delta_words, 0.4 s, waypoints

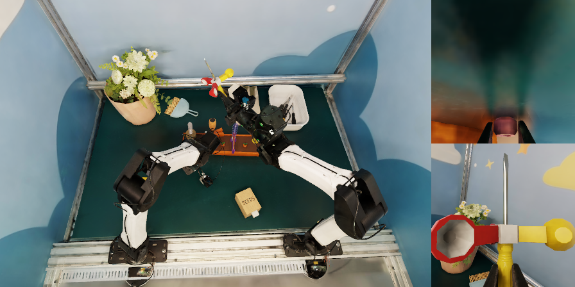R 27 564 501, -65 -16 74, 76 -21 62, 15. L -102 918 424, -26 91 32, -78 0 -63, 22. Camera 935, 1 87 49, 100 -1 0

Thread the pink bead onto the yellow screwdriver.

R close 15 L left 1 up 20 tipaway 0 close 22
